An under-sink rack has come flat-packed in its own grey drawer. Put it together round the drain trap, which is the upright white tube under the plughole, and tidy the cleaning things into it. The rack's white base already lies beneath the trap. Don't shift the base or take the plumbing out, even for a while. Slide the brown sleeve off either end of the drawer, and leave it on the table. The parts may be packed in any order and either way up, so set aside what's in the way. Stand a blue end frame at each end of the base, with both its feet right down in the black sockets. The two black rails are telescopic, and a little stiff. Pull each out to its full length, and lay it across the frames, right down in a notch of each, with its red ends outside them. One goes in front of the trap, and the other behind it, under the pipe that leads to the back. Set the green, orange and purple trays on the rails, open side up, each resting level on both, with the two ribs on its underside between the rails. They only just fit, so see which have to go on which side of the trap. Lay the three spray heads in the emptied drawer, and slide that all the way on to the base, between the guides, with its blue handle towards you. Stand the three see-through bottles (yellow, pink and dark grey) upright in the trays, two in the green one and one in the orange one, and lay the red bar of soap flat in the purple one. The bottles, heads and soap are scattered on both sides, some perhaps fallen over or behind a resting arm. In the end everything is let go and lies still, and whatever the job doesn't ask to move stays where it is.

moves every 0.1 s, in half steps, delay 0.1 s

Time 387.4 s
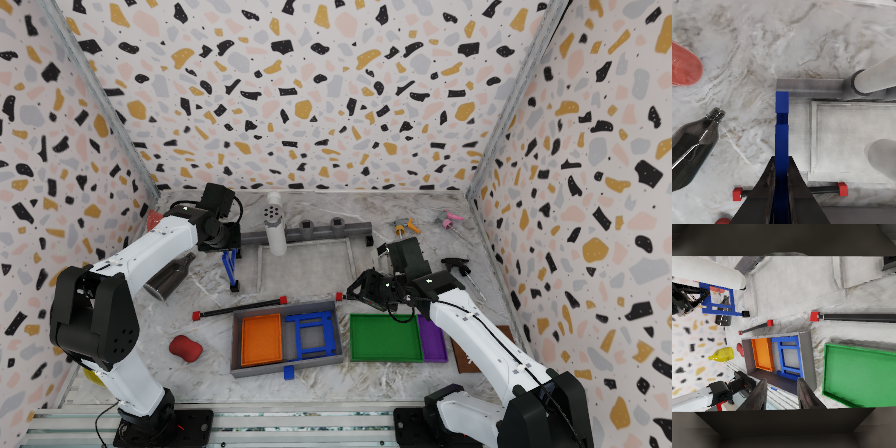C550 R514679345436571530574567499034 L429685387492588546599502514010

L498488498
L498488498
L498488498
L500488500
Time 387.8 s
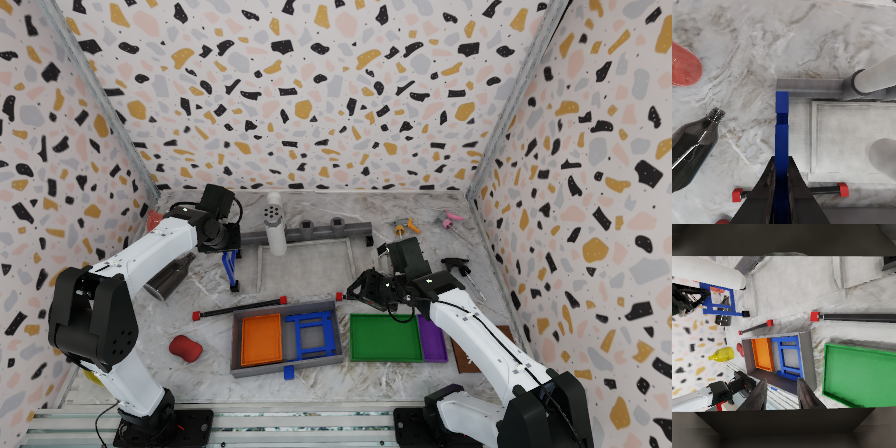C550 R514679345436571530574567499034 L429684387492588547599501513010

L500494502
hold
hold
hold
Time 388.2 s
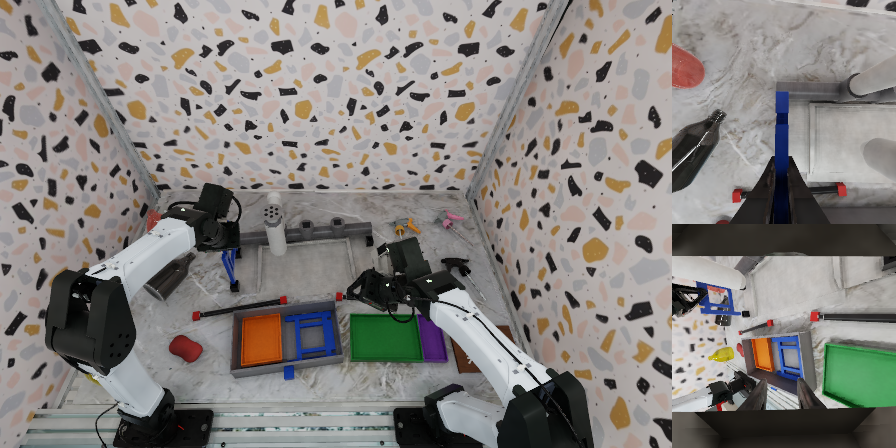C550 R514679345436571530574567499034 L429683387493587549599501513010

L498504500
L496506500
L496512500
L496516500
L498520500
L498518500
L498518502
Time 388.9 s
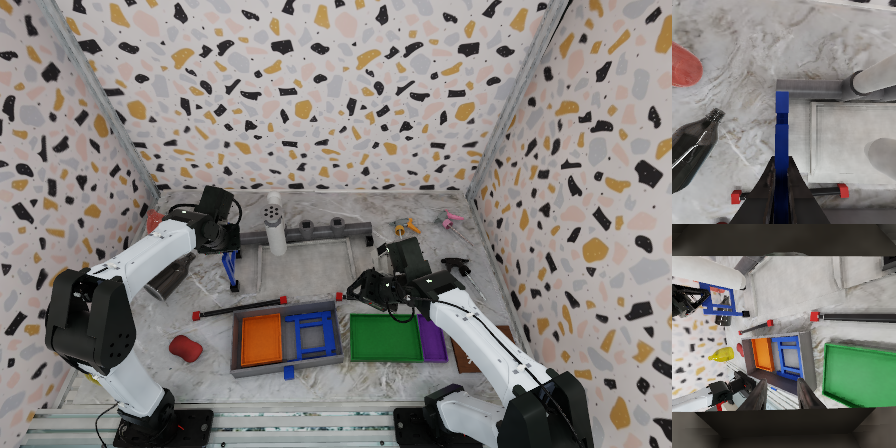C550 R514679345436571530574567499034 L429685387493587548599501513010

L498520502
L498522502
L498522502
L498524500
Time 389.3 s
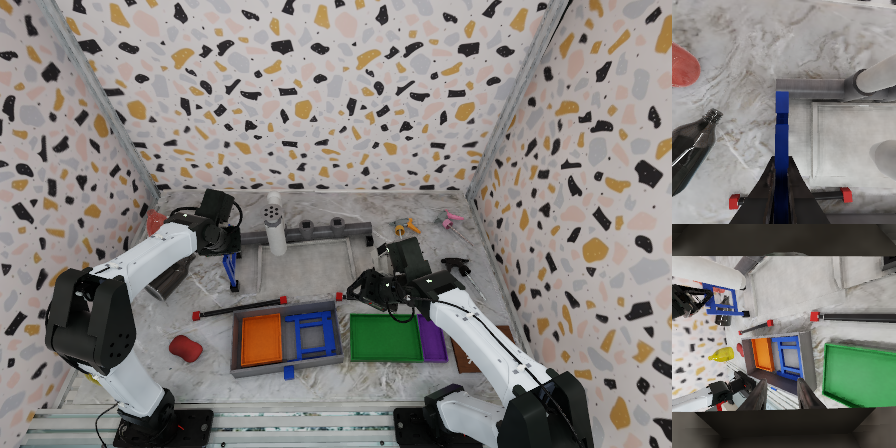C550 R514679345436571530574567499034 L429687387493587549599501513010

L498528500
L498530500
L498528502
L498522502
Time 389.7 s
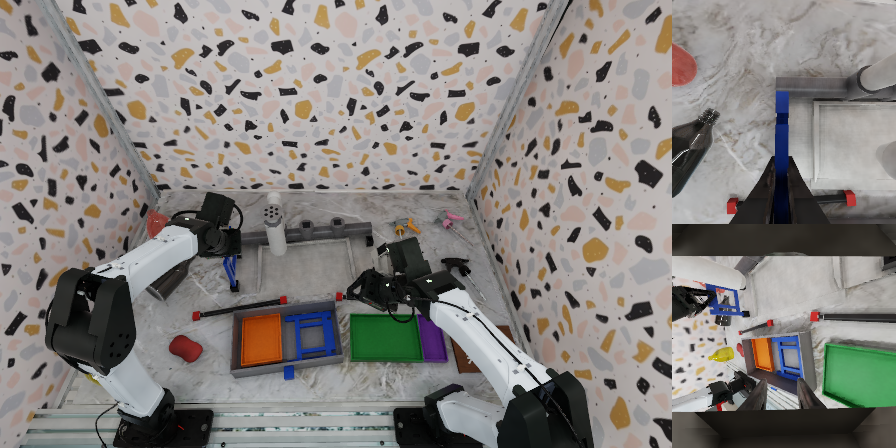C550 R514679345436571530574567499034 L429689387493587550599501513010

L498518502
L498516502
L498518502
L498518502
L498516502
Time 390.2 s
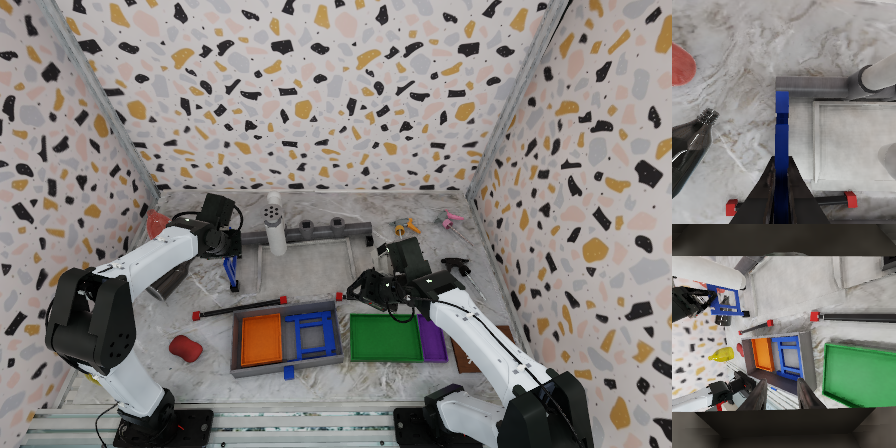C550 R514679345436571530574567499034 L429690387493586550599501513010

L498516500
L498512500
L498508500
L498508500
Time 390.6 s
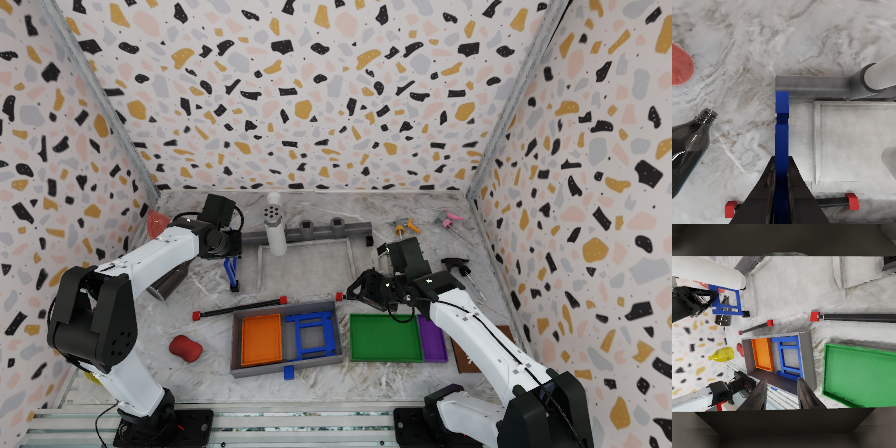C550 R514679345436571530574567499034 L429691387493587549599501513010

R518484499 L504506500498498506491
R538468498 L508506502497498512491
R550450497 L514506501495498518491
R552436493 L512504503495496524491
R529452486502492502500 L508504502497496518491
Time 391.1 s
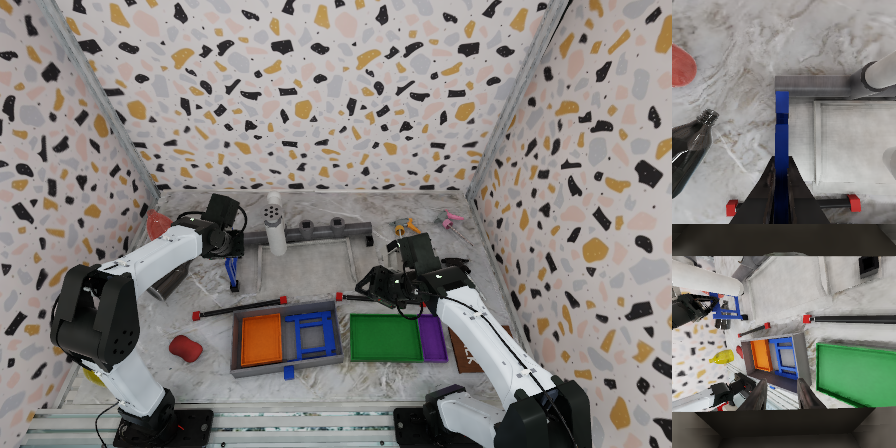C550 R520675347438572532575566497034 L430691387489587549599506512010

R511476481498490500500 L502504502497496512491
R499492480496490500500 L502504502499496510525
R497494486496494502500 L502504502499496510525
R496490492498494502500 L504504502498498508520
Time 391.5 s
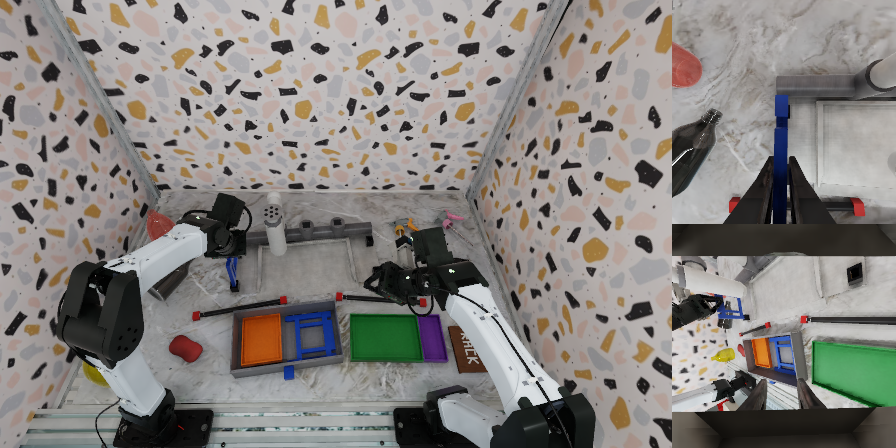C550 R523672346438572531575566498034 L430691387485587548599510514024

R494488494 L506494500
R494488496 L512460491
R496494498 L511436479
L510420471
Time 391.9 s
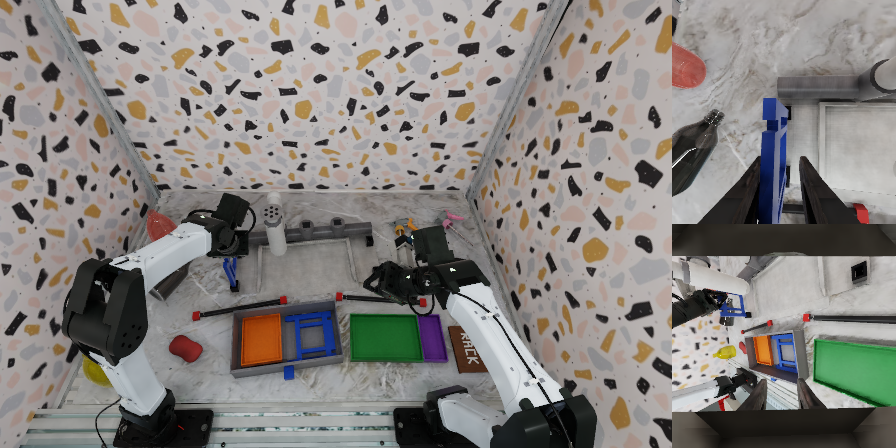C550 R523670345437571530575566499034 L430690388482586548598513514034

L515434441492500496500
L519450417490500495500
L524468397486498493500
L515484415486498495500
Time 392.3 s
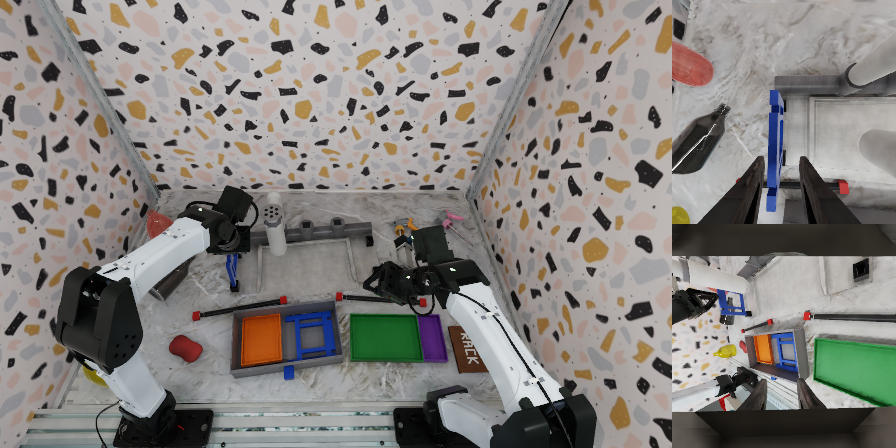C550 R523670345436572529575567499034 L434681383483587547598512514034

L519504413484498495500
L525516410482498495500
L537518400480498493500
L530508420486498493500
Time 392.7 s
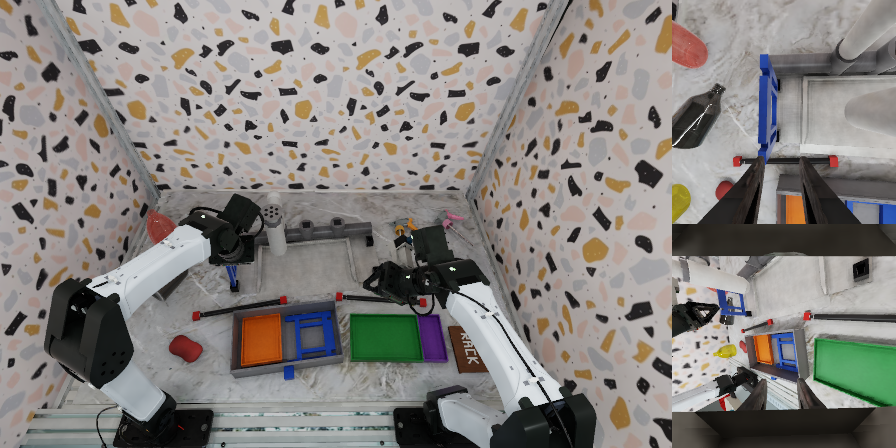C550 R523670345436572529575567499034 L439681372484589542599511513034

L532508426486496493500
L538516424484496493500
L547522415481496491500
L536520426484498493500
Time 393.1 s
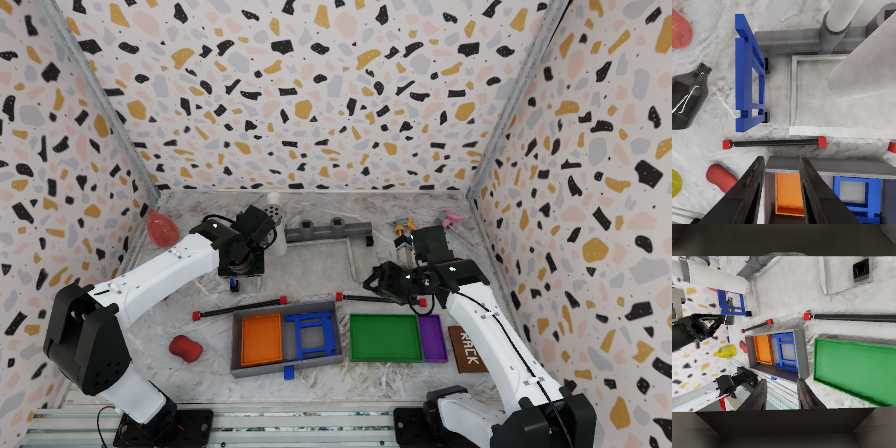C550 R523670345436572529575567499034 L447682364486591539599509513034

L534522428482496493500
L538522428482494493500
L550526421480496493500
L538526432482498495500
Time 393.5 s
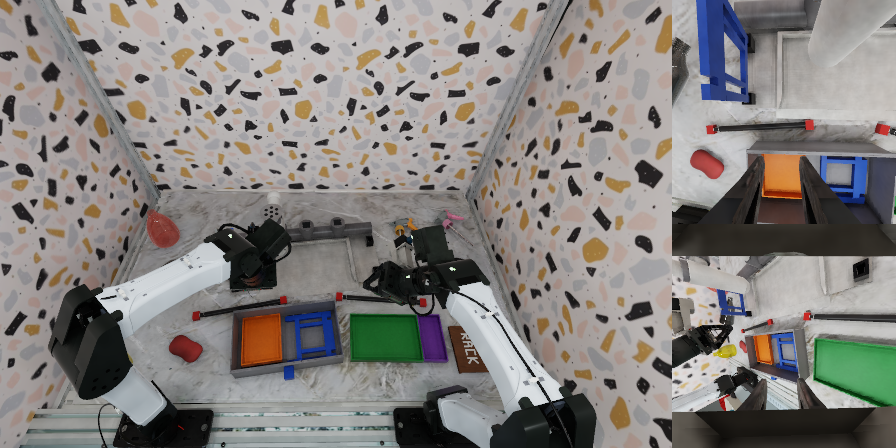C550 R523670345436572529575567499034 L455683356489593536599507512034

L538530434480496495500
L540534432478494495500
L550538423476494497500
L539530436478496497500
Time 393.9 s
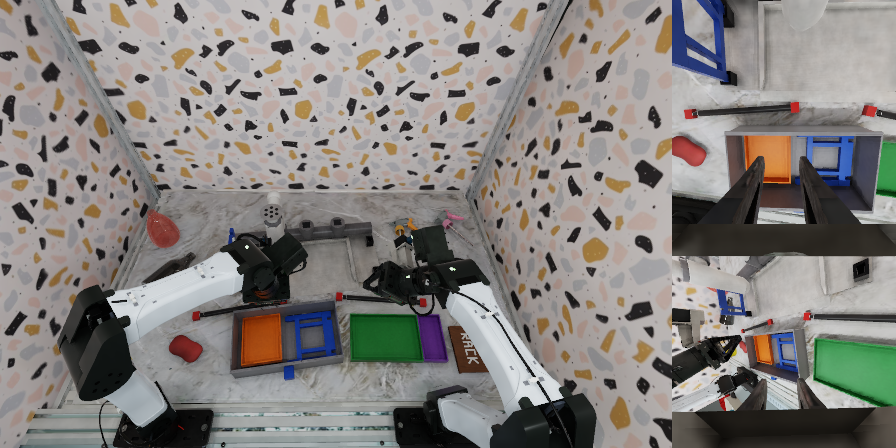C550 R523670345436572529575567499034 L464686348492594532599504512034

L539526438480496497500
L543522438480494495500
L549522435480496495500
L541522440480498495500
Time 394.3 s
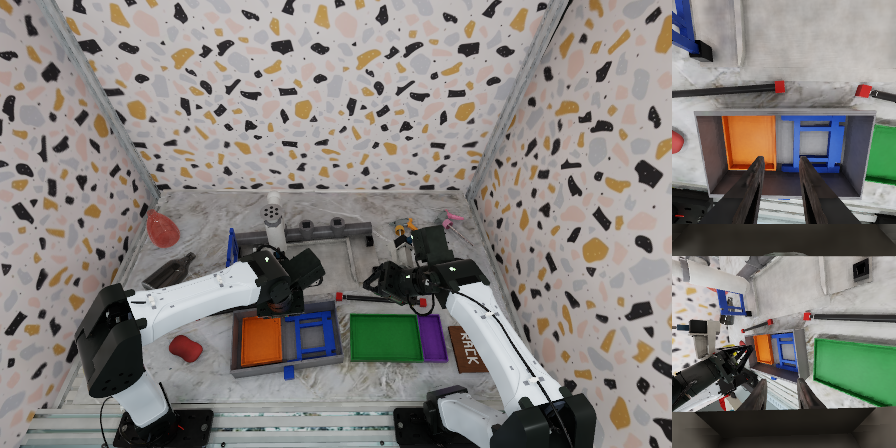C550 R523670345436572529575567499034 L473690341494596527599502512034

L525528451482496497500
L514530459484496499500
L512534465486496501500
L508536467486498501500
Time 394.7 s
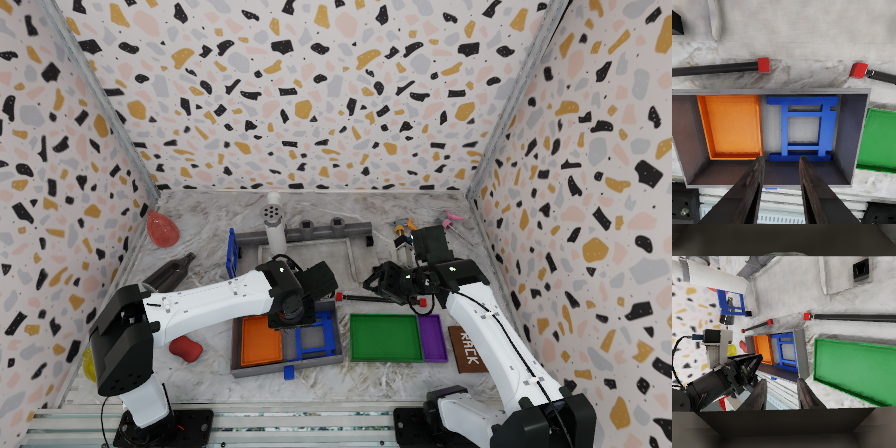C550 R523670345436572529575567499034 L478693336496597523599501513034

L506534468488498501500
L500532470488498503500
L498530470488500503500
L496532470486500505500
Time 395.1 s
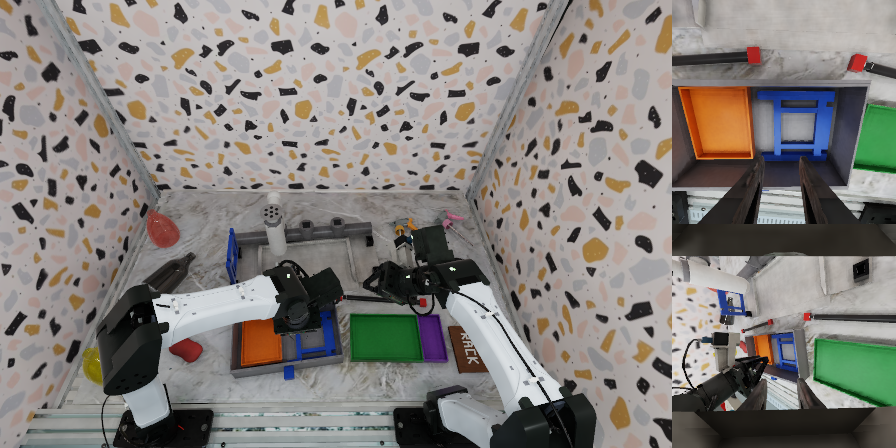C550 R523670345436571529575567499034 L481696334497597522599500514034

L494532470486500505500
L492530472486500505500
L491524474488500505500
L487520477488500505500
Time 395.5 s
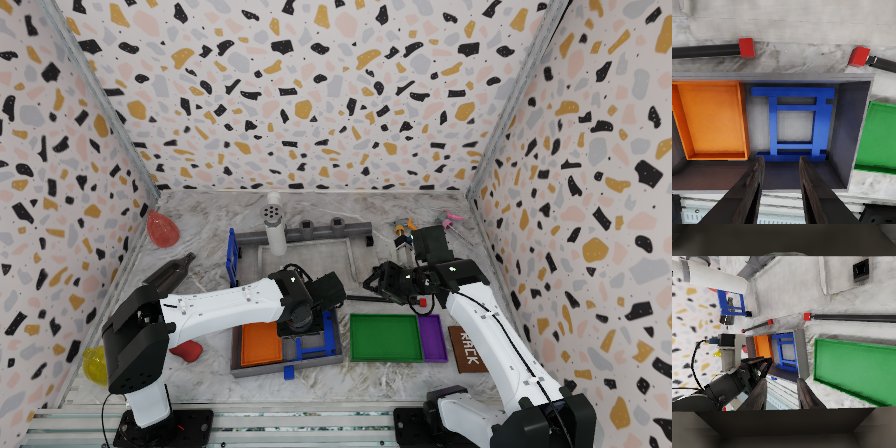C550 R523670345436571529575567499034 L483698333498598521599499514034

L485518477488500505500
L485518477488500505500
L483518477488502507500
L487514481490502505500
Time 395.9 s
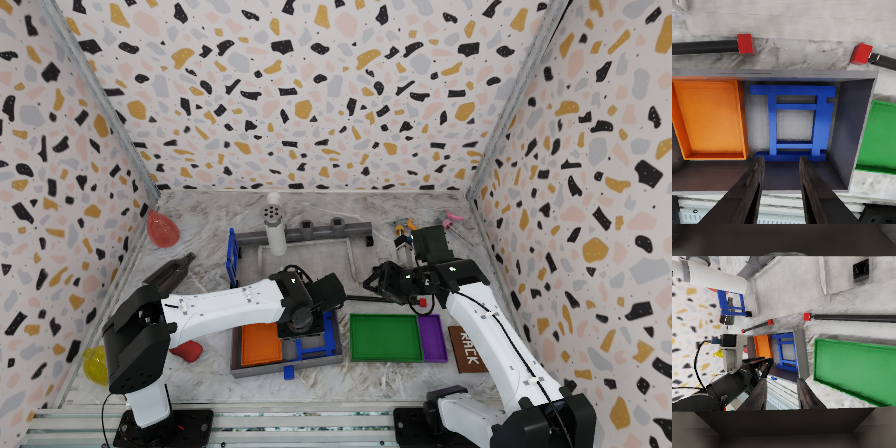C550 R523670345436571529575567499034 L483699332498598520599499514034

L491508486494502504500
L493506490
L494502494
L494502496
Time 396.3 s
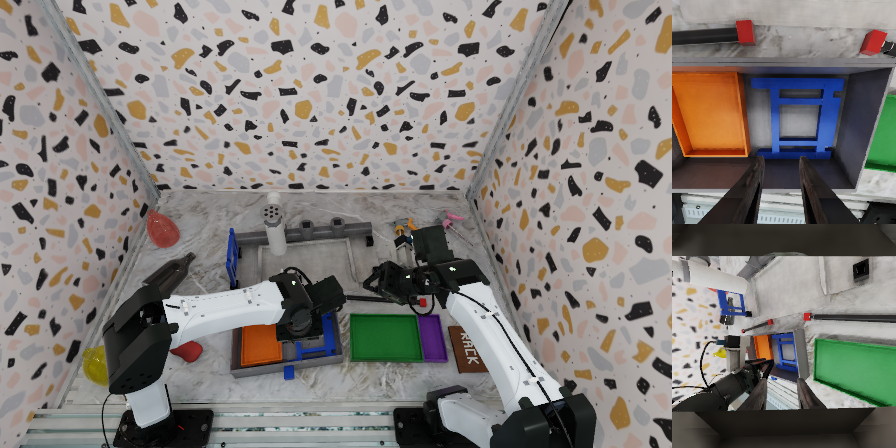C550 R523670345436571529575567499034 L482700330497598517599500514034

L496502498
hold
hold
hold
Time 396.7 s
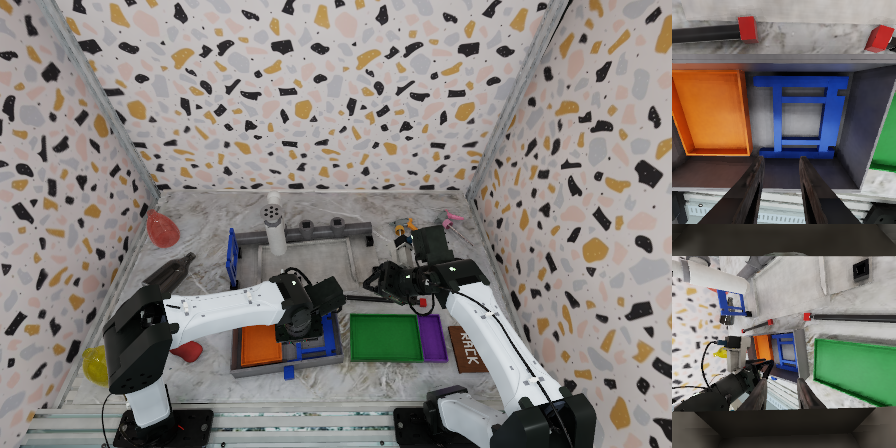C550 R523670345436571529575567499034 L481700330496599517599502514034

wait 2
L492528506
L485556513
L487558515
L497558520
L508556530505498490500
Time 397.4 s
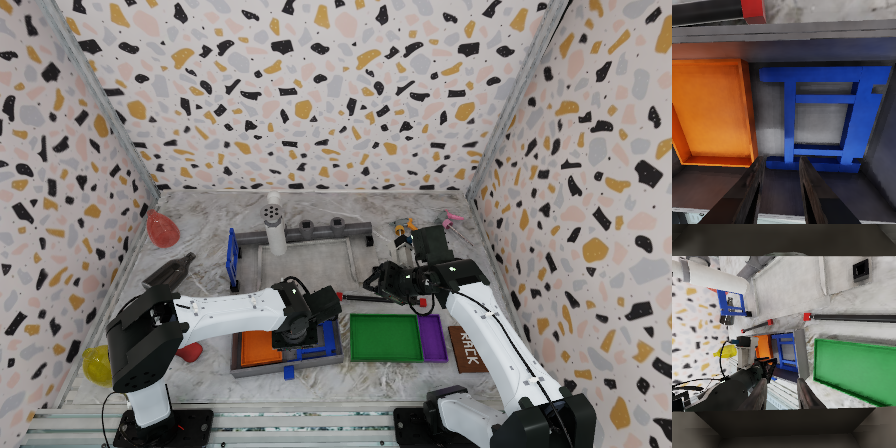C550 R523670345437571529575567499034 L478708328492599514599506513034

L510554532505498490500
L510552530504498492500
L513528525506500492500
L515510521505500490500
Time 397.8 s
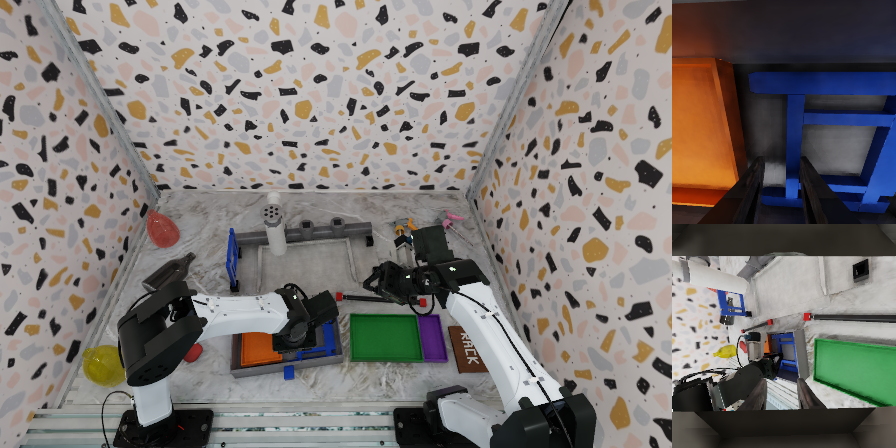C550 R523670345437572529575567499034 L477717330492599514599506513034

L500500500500500500500
L500500500
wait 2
L507494512502498496500
L513486519504498492500
L515494521506498492500
L517502523505498490500
L517500523505498490500
L515500521506498492500
L515500521504498492500
L515500521504498492500
L515500521506498492500
L515500521506498492500
L515500519504498492466
L509500512502500496466
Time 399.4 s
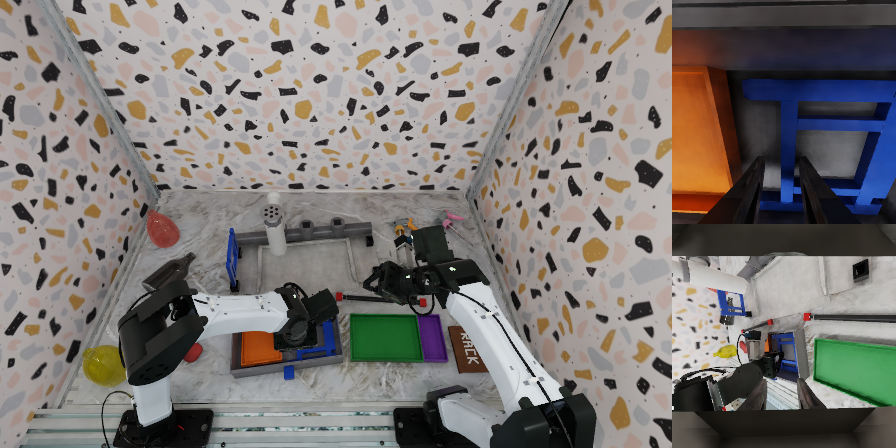C550 R523670345437572529575567499034 L478717331495599516599503514024

L502500506500500498487
L498500502500500502490
L496500500500500502490
L496500500500500502490
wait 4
L496464500
L494428500
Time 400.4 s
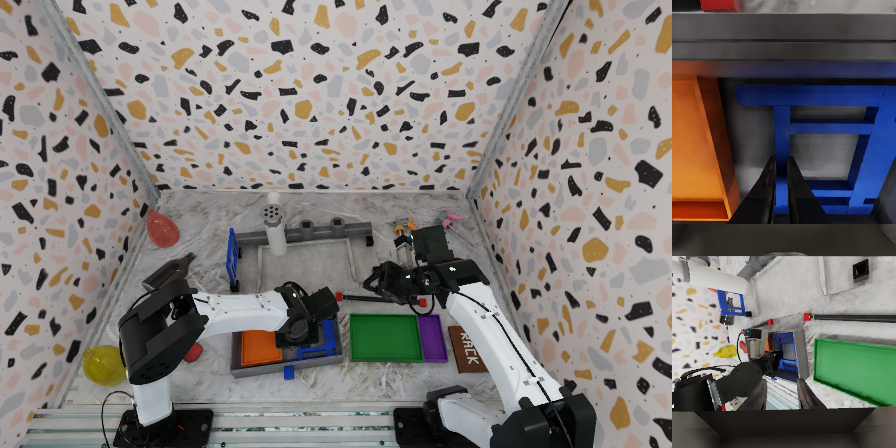C550 R523670345437572529575567499034 L479717332497599516599501514011

L490394501
L490370499
L490390497504502496490
L488424493
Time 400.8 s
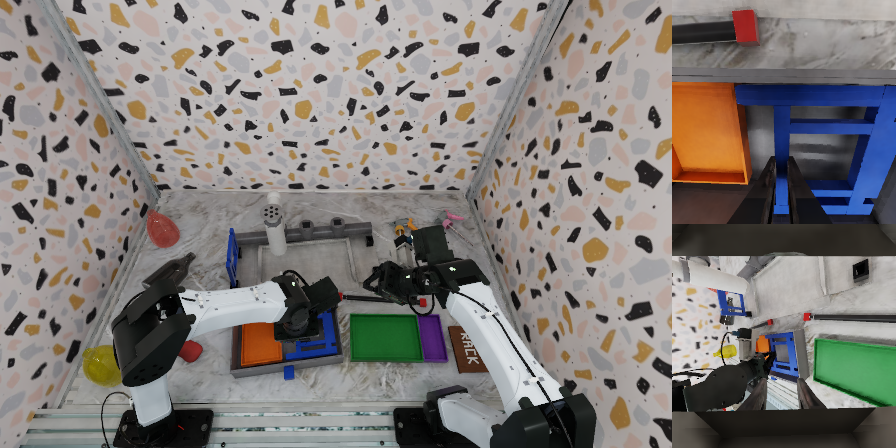C550 R523670345437572529575567499034 L479707333495599516599502514011

L487460491
L489476491
L496474496
L500474498504500496490
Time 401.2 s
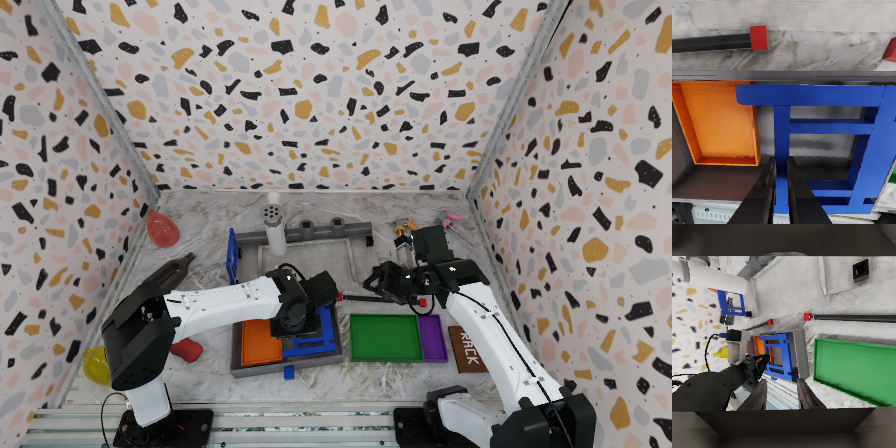C550 R523670345437572529575567499034 L478702333494599515599504514011

L502476500504500494490
L502478500504500494490
L504486502
L502496500
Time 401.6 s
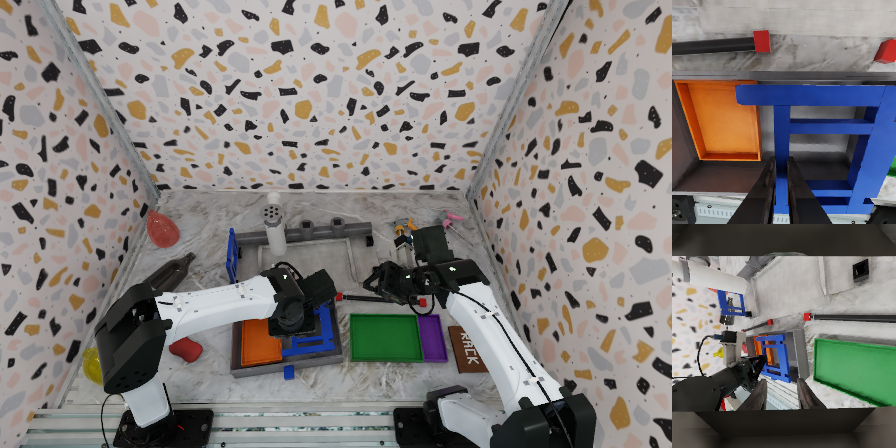C550 R523670345437572529575567499034 L477699332496599516599502514011

hold
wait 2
R500500472505506512510 L512498503501504488490
R499500442509510524510 L522492507501506474490
R499502440507508524506 L520492505501506474490
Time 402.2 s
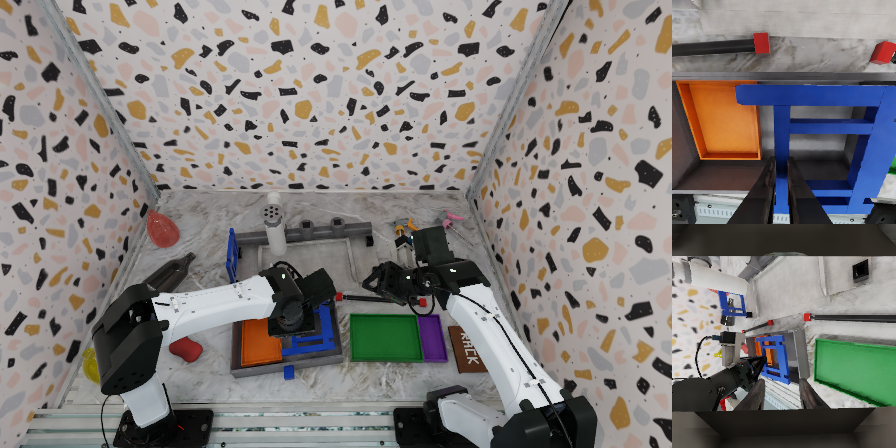C550 R523671343436570531574568499041 L478699333498599517599500513012

R492496436508510530500 L526490507500508466490
R485498443508510536500 L534490506500510460490
R470522456504508530500 L538492504500512458490
R459524474501504522500 L540490506500510460490
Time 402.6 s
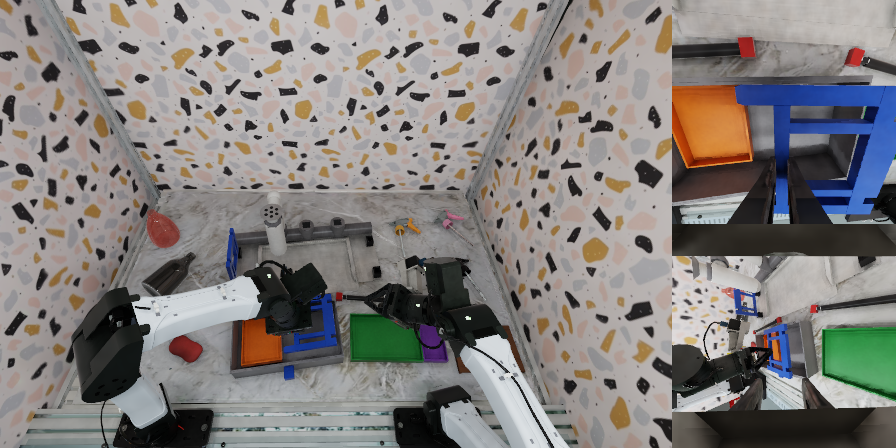C550 R523671333430559540564577499044 L479697334512598517598486511012

R452516501503502516500 L542490506500510462490
R465522514500506508500 L538492506500510468490
R483514515502508506500 L536492506500510466490
R493506514504508504500 L538488506500510464490
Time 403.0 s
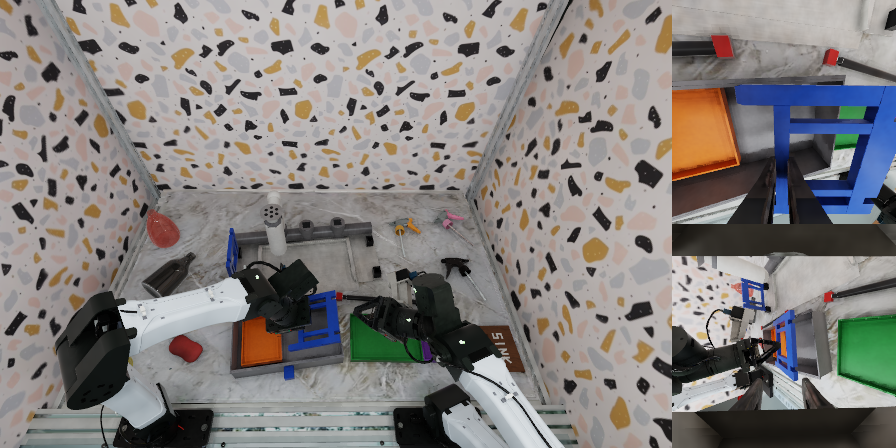C550 R516674330425553539558581500044 L482696335526595517596472508012

R499504512502506502500 L538486506502510462490
R500508506 L534486506502510470490
R500510502 L536484506502510470490
R500510500 L536484506502510468490
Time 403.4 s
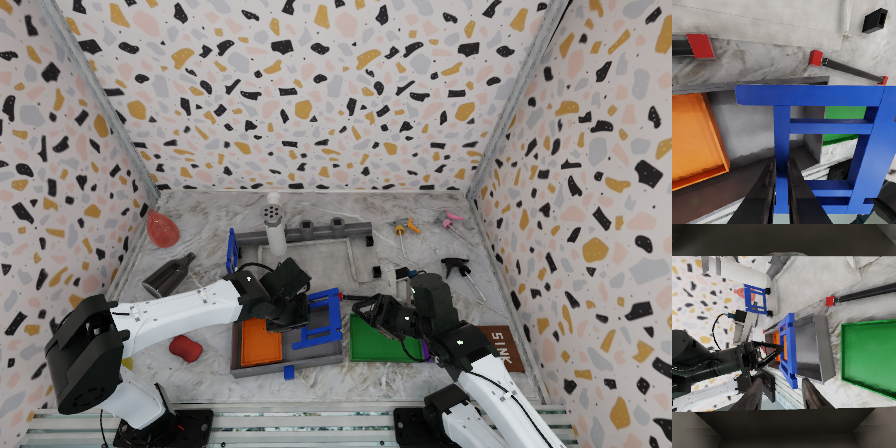C550 R516673331425552542557582500044 L485695335537591517592462506012

R500510500 L536484506502510466490
R500508498 L534484504502510466490
L532482504502510472490
L528484502503508478490
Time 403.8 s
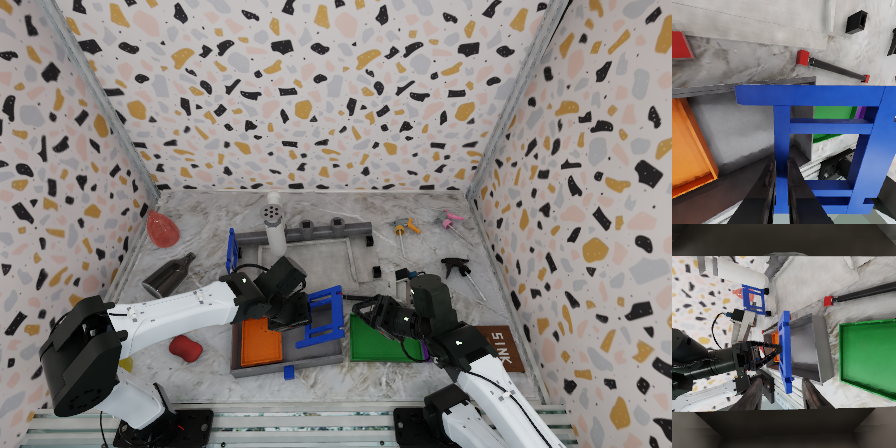C550 R516674331426552542557582499044 L487695336546587516588453505012

L524486503503506484490
L518488501503506486490
L516490501503506488490
L516490501503506488490
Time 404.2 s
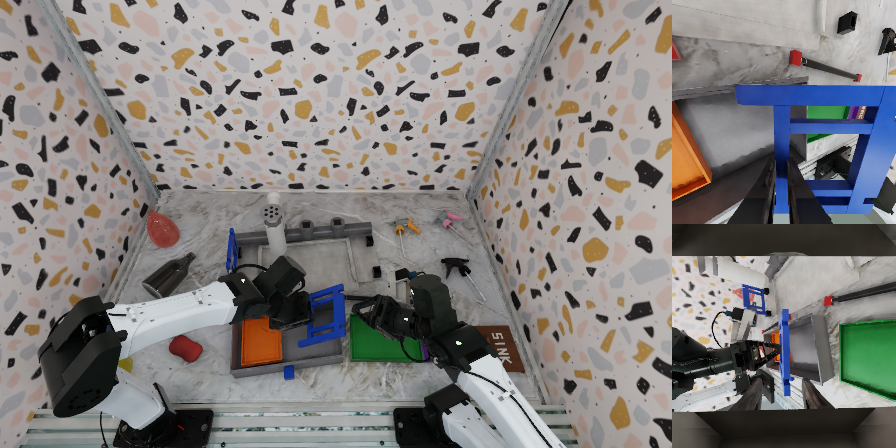C550 R516674331426552542557582499044 L488694336549586516586450504012

L514492501501504490490
L510494501502502492490
L506496502
hold
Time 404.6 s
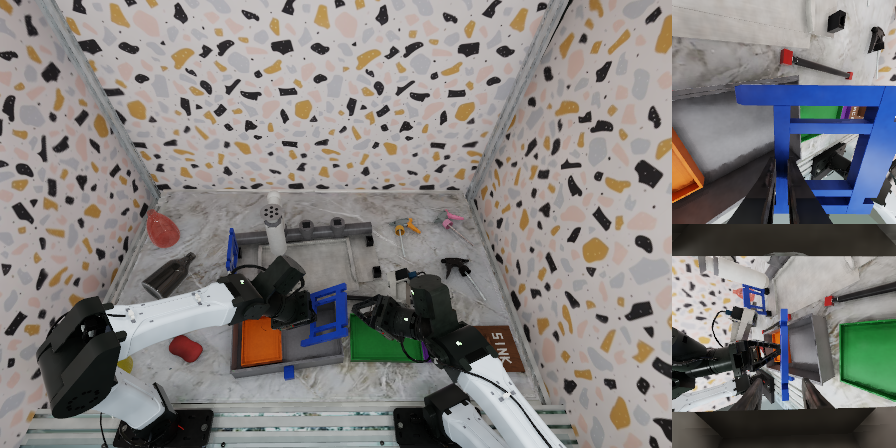C550 R516674331426552542557582500044 L490693336553583515584446502012

hold
hold
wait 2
R484514509
R473524516
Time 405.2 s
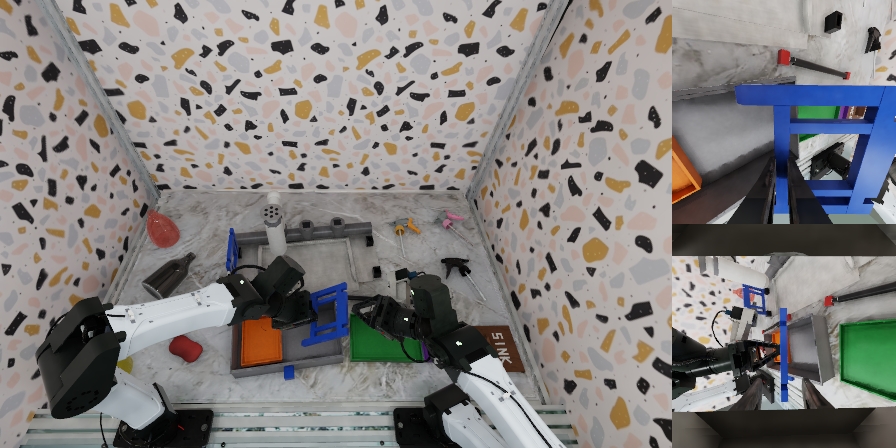C550 R516674331426552542557582500044 L490693336554583515584445501012

R469528522
R473522528
R478508529506506502500
R479502525508506504500
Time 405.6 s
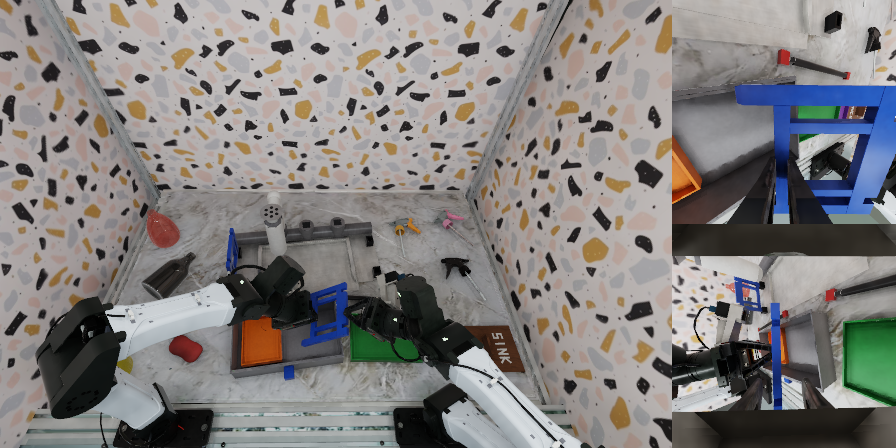C550 R511680332426554539558581499044 L490693336554583515584445501012

R483498521506504504500
R487500521504504502500
R487502519
R485502517
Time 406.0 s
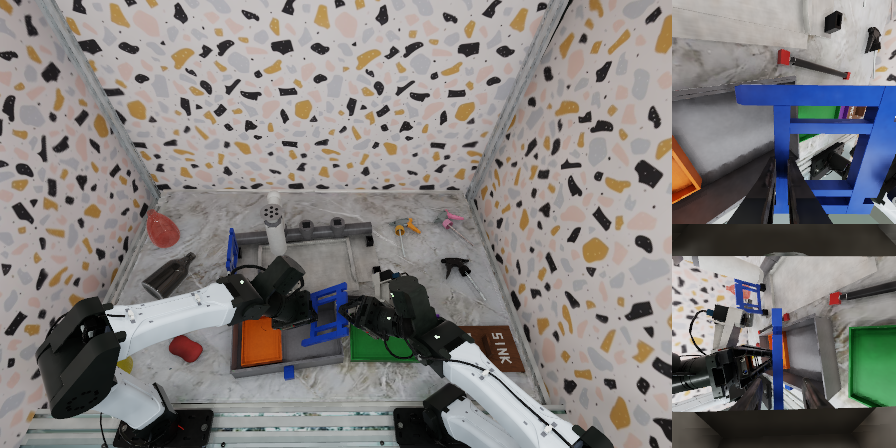C550 R509681334426553540558581499044 L490693336554583515584445501012

R485504517
R491500515
R497498510
R498498508
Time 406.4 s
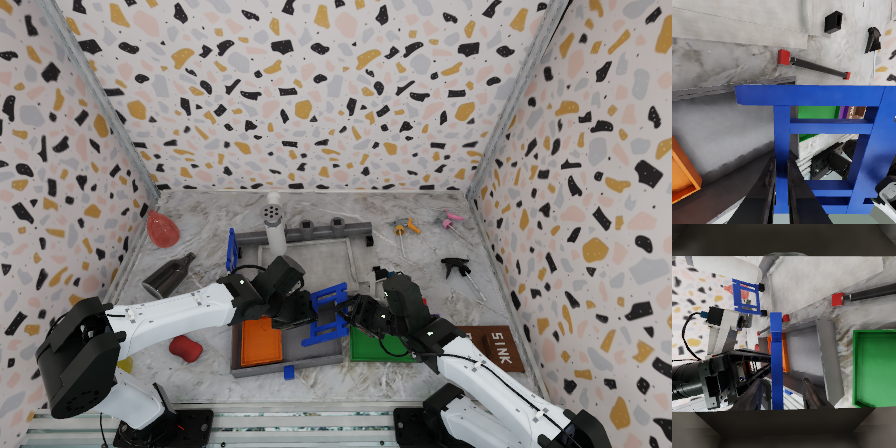C550 R507683336426554540558581499044 L490693336554583515584445501012

R498498506
R498498504502502502460
R500500504500502500460
R500500504500502500478
